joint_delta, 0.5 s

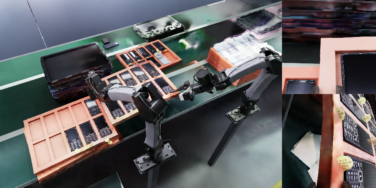R joints 64 83 46 9 6 -54, 201 75 180, 47 75 -47, 67 4 74, 33. L joints 24 93 64 -11 20 13, 437 446 177, 79 -1 -61, 0 -100 2, 20. Camera -359 584 1004, 59 -31 -75, -47 -88 0

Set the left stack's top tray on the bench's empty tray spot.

R428384385450546462467 L364460427533375372480
